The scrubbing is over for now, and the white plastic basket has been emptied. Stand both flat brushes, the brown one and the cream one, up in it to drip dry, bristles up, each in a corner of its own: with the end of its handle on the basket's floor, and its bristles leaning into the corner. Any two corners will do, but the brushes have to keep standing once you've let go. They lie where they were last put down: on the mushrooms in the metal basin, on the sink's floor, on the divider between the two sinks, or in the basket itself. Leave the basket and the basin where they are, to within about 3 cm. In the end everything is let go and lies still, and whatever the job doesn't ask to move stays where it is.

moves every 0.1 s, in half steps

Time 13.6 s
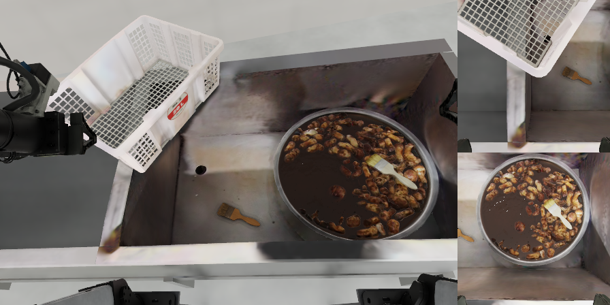C559 R584601322499588547600501501092 L412602321501590544600498502092

L514520503494498500460
L527538505489498500460
L552570514480494499475
L569590523476492501493
L580604526474488502500
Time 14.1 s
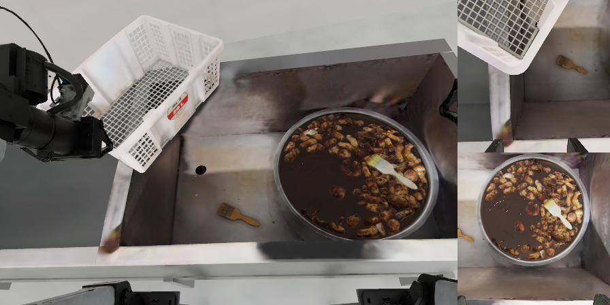C559 R584601322499588547600501501092 L422614323503594533600497499046

L580604526476482506500
L580600523480480508500
L580598523484478509500
L577604518486476508500
L576606516487476510500
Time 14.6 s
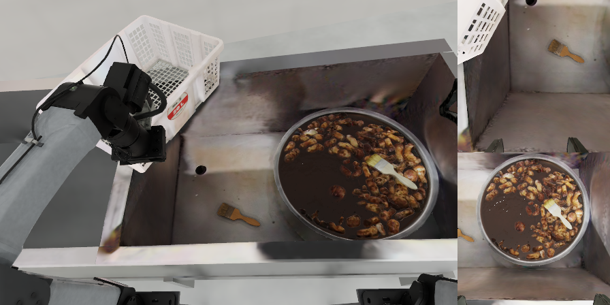C559 R584601322499588547600501501092 L441636327498598519600501505046

L569612512488474508500
L565616507488474508500
L555622503489472505500
L551626504490470504500
L545630504489466503500
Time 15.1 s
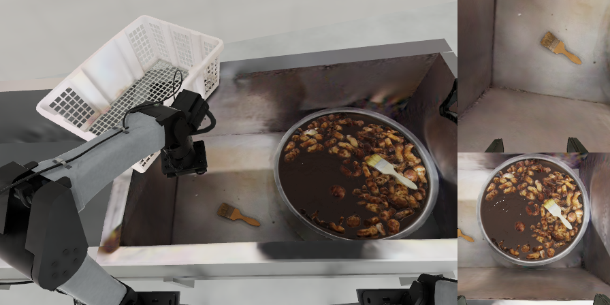C559 R584601322499588547600501501092 L455662330493599510598505518046

L544632503490464501500
L542632504490460498500
L542632504490458496500
L544632508489454491500
L545632510490452490500
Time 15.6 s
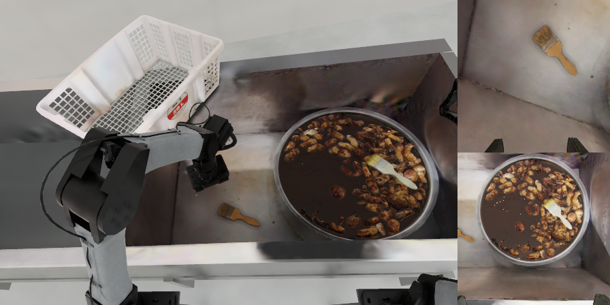C559 R584601322499588547600501501092 L463691332493600502591506541046

L552628517492448488500
L557622528496448484500
L559620530498446483500
L553624524496446484500
L549628517495446486500
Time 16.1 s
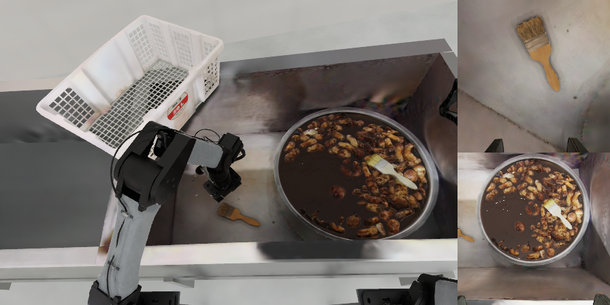C559 R584601322499588547600501501092 L471719335500600496574502568046

L546630514493448487500
L542630507493450487500
L540632504493452487500
L534618498493460487500
L528602495495466489500
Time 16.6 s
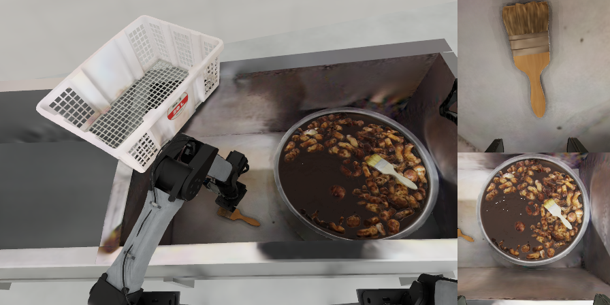C559 R584601322499588547600501501092 L475747335508599493551502586046

L526572498497476491500
L523552503499484493500
L521528508500492494500
L520514509502496496500
L517506509
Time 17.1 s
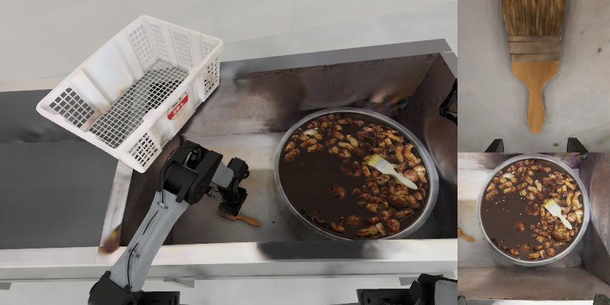C559 R584601322499588547600501501092 L476754335510599492544503590046

L515506507
L514508503
L513508502
L508506500
L506504500
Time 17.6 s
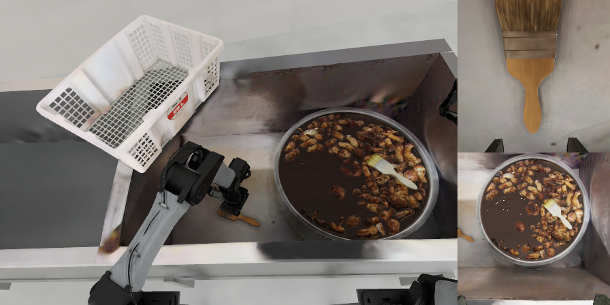C559 R584601322499588547600501501092 L478755335510599492544503590046

L504502504
L503500503
hold
hold
hold
L502516496
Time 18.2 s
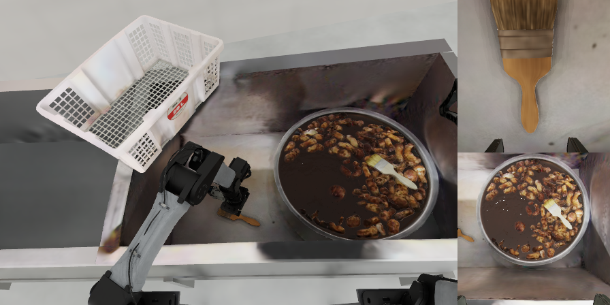C559 R584601322499588547600501501092 L478755335511599493543502590046

L503534492
L503554486500498500500
L502560482
L502554484
L504532493
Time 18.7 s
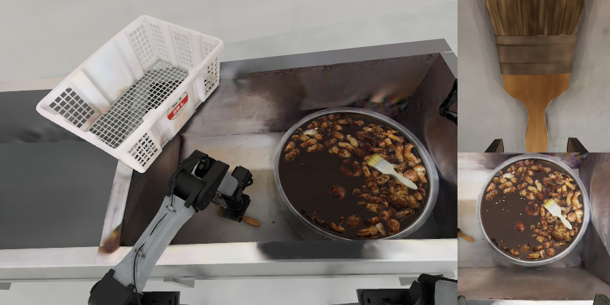C559 R584601322499588547600501501092 L479766332511599492543502590046

L506522500
L507518507
L506522506
L501518499
L500516494
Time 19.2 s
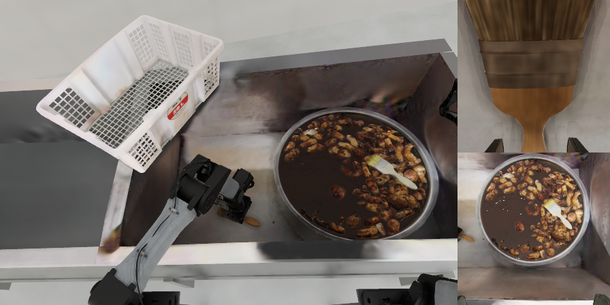C559 R584601322499588547600501501092 L480771332511599493543501590046

L501514499
L504516502
L501514501
L500514497
L499510496
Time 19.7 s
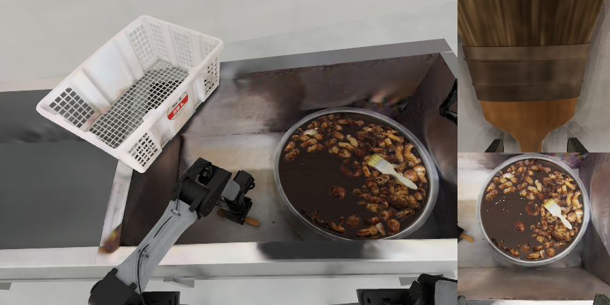C559 R584601322499588547600501501092 L480774333512599494543501590046

L500504497
L499500499
hold
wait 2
R507520510496496498460 L499500499499498501460
R514538520489492497460 L500500500500498500460
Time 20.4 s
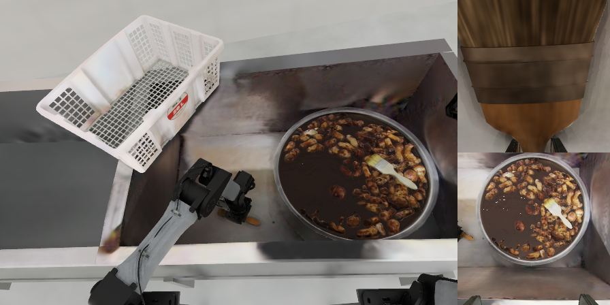C559 R584601322499589547600501501071 L480774333512599494543501590023

R524574537482486495475 L500500500500500500477
R534598550476480492493 L499500499500500500482
R540612551473476492500 L499500499500500500482
R541614549473472492500 L499500499500500500482
R540614545476472492500 L504486507
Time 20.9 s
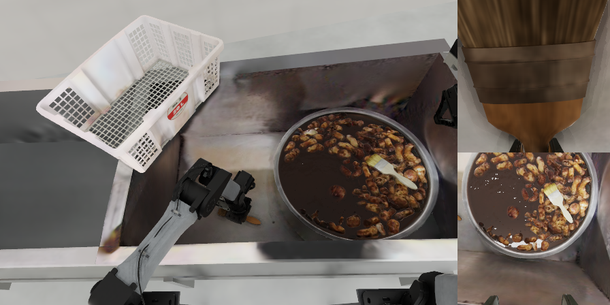C559 R590623333496596529599500514047 L480774333512599494542501591019

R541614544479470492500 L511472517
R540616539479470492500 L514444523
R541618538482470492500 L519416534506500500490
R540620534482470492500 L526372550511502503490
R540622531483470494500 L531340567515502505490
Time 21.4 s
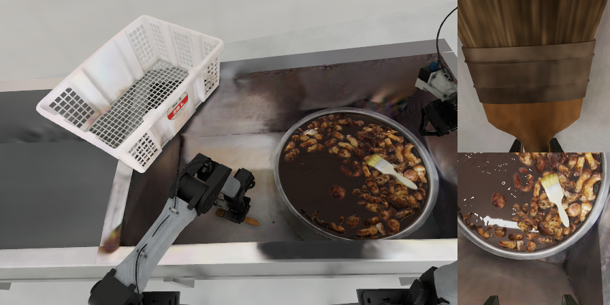C559 R597649342495599515595500531047 L480765331508599489542506590010

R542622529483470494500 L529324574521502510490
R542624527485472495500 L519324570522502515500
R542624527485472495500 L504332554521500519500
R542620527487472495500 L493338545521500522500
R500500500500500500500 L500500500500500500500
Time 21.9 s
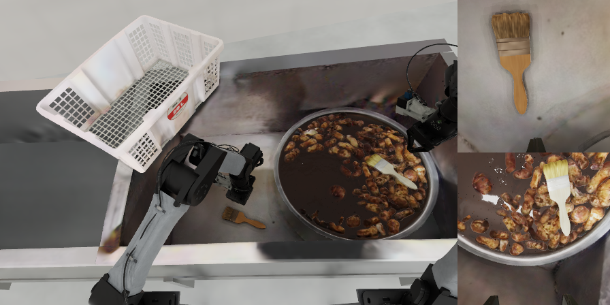C559 R603675346494600501589504546047 L483736340500600497544502590000

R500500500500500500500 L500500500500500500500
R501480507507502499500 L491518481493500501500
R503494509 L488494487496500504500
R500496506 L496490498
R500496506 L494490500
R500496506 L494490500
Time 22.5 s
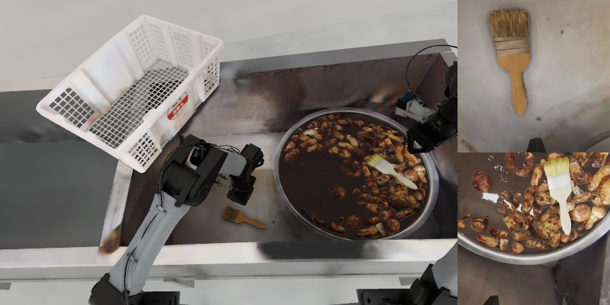C559 R603675346495600502589504545047 L483739339500600496544504590000

R500496506 L493494487500498497540
R500496503 L494498476499496493540
R500496503 L495516466499492484529
R499496501 L502528468499490476507
R499496501 L506532478499490479500
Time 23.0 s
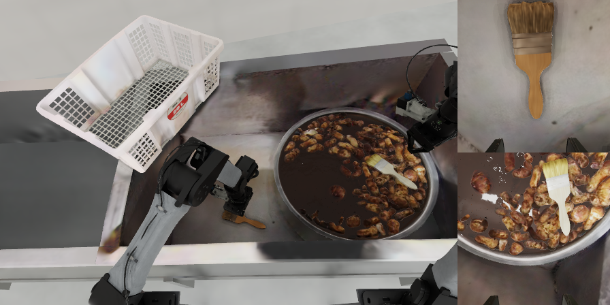C559 R603675346495600502589504545047 L481745331506600494542502591046

R499496501 L506538483496492484500
R499496501 L502540490497494491500
R499496501 L492548486494496497500
R499496501 L492534491
R499496501 L500518506
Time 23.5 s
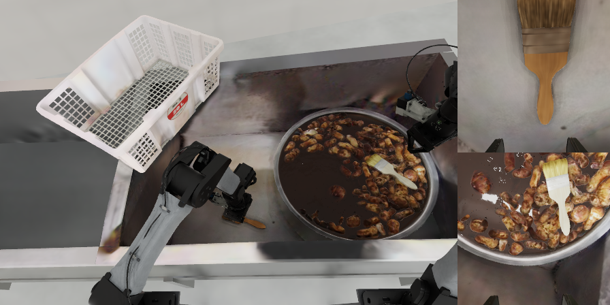C559 R603675346495600502589504545047 L481751328510599492541503591046

L507506516
L507504516
L505504514
L504504513
L501506510
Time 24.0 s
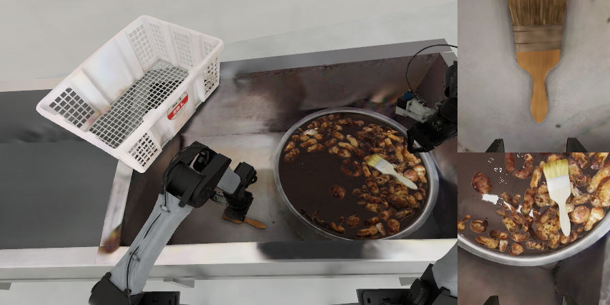C559 R603675346494600502589504545047 L482751329511599494540501592046

L496506504
L496504501
hold
hold
hold
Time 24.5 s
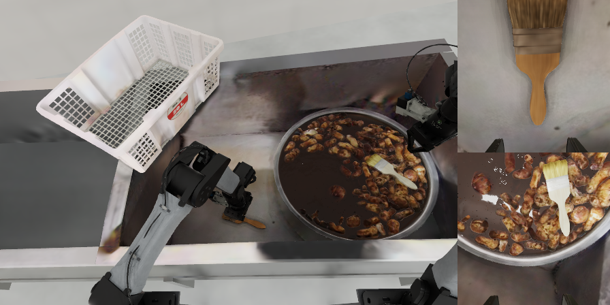C559 R603674346494600503589504545047 L481751330511599494539501592046

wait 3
L504522499
L507542499
L509566495499498501500
L507572487
L509564489
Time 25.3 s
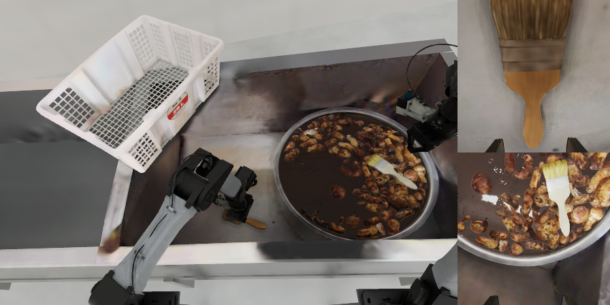C559 R603674346494600503589504545047 L482762330511599494537501593046

L510540493
L514530495
L514526498
L513528493
L507522487
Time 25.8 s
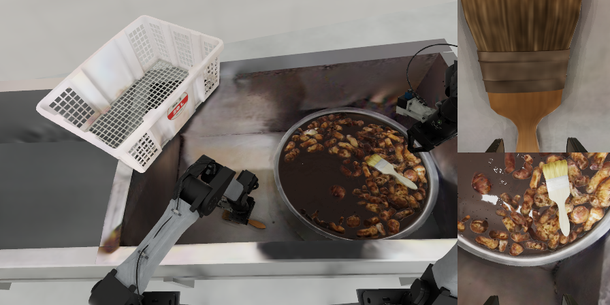C559 R603674346494600503589504545047 L483769331512599495537500593046

L506518486
L507516487
L507518490
L506516489
L505516487
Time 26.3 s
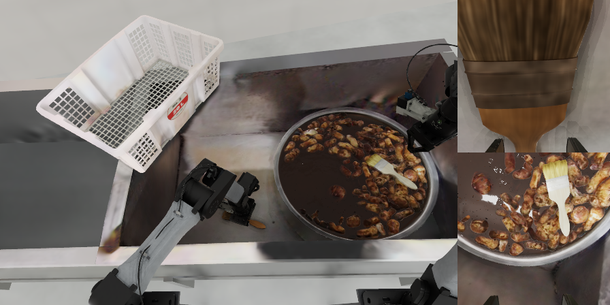C559 R603674346494600503589504545047 L484773331512599495537500593046

L507516487
L506510489
L505506487
L503504486
L503504486
L502504484
L502504484
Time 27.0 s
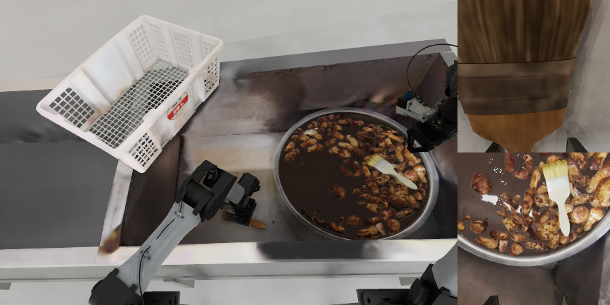C559 R603674346494600503589504545047 L485774331513599496537499593046

L500504486
L499504487
L497504489
L495504491
L495504491
L496504493
L495504491
L496504493
L496504493
L496504493
L496504493
L496504493
L496504493
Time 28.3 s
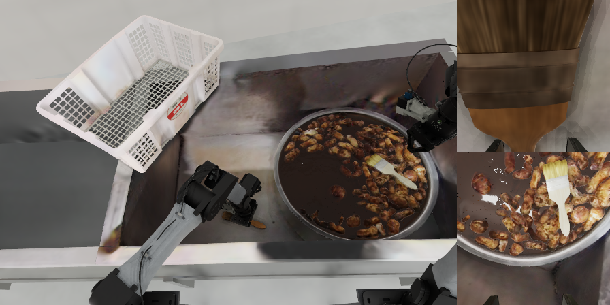C559 R603674346494600503589504545047 L485774331512599495538500593046

L496504493499498501460
L496504493499498501460
L500502503501500499477
L501498510506500497482
L500498508504500499482
L500498506504500499482
L500498506
L500498506
L500498506
L500498506
L500498506
L500498506
L500498506
L500498506
L500498506
L500498506
L500498506
L500498506
L500498506
L505492511
L509484519
L511476520
L514466523
L511458520
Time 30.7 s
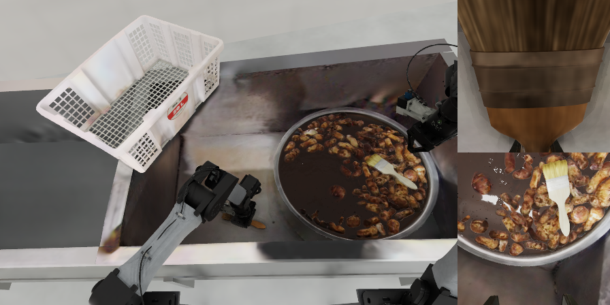C559 R603674346494600503589504545047 L484774328511599492538504593019

L509452519
L513448529507498496490
L520446542510498493490
L527448552514498492490
L534448559516500491490
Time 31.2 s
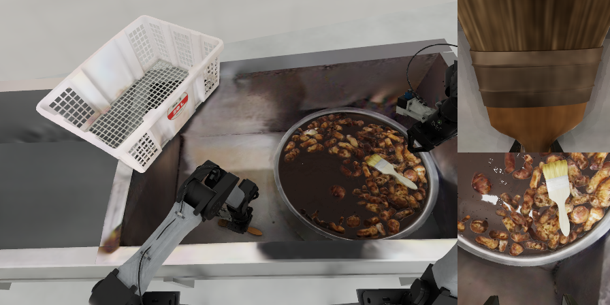C559 R603674346494600503589504545047 L481773322508599487537510592019

L535450563516500491490
L537450565516500491490
L538450566516500491490
L538450566517500489490
L535452563516500491490
L528458553513500493490
